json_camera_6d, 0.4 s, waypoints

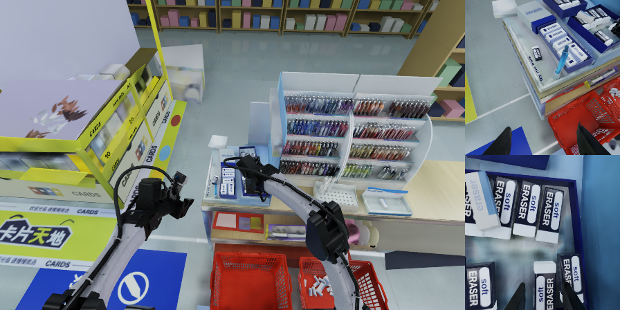R 114 136 943, 17 21 96, 98 -11 -15, 32. L -176 157 812, 40 -7 91, 86 38 -35, 57. Camera 892, 0 -68 -74
{"right": {"position": [0.114, 0.136, 0.943], "rotation": [-0.073, -0.972, 0.223, 0.983, -0.107, -0.146], "gripper": 0.032}, "left": {"position": [-0.176, 0.157, 0.812], "rotation": [0.324, -0.921, -0.218, 0.855, 0.384, -0.348], "gripper": 0.057}}

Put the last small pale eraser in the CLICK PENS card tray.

{"right": {"position": [0.114, 0.134, 0.942], "rotation": [-0.073, -0.972, 0.222, 0.984, -0.107, -0.145], "gripper": 0.032}, "left": {"position": [-0.176, 0.157, 0.812], "rotation": [0.324, -0.920, -0.219, 0.855, 0.384, -0.347], "gripper": 0.059}}
